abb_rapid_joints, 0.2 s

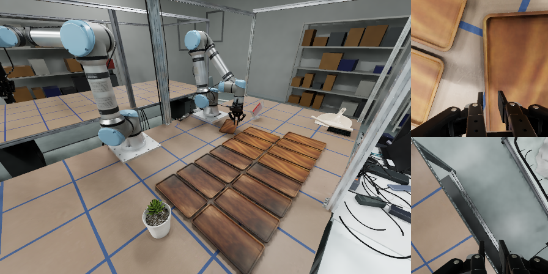R joints -49 -89 88 -89 -89 -19, -286 -799 349, 0 -1 -100, -86 50 -1, 22. L joints -74 -80 -149 -40 88 84, 314 316 44, 0 -1 -100, -92 -39 0, 22. Camera 958 -691 592, -61 62 -50, 72 70 0
T_ROB_R: MoveAbsJ [-49.1,-88.8,88.5,-89.2,-88.6,-18.6], vmax, fine, tool0;
T_ROB_R: g_MoveTo 21.8;
T_ROB_L: MoveAbsJ [-74.0,-79.6,-148.9,-40.1,87.8,84.2], vmax, fine, tool0;
T_ROB_L: g_MoveTo 21.8;

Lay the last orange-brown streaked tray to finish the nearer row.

T_ROB_R: g_MoveTo 22.3;
T_ROB_L: MoveAbsJ [-73.7,-82.7,-149.5,-36.3,87.6,84.2], vmax, fine, tool0;
T_ROB_L: g_MoveTo 22.2;
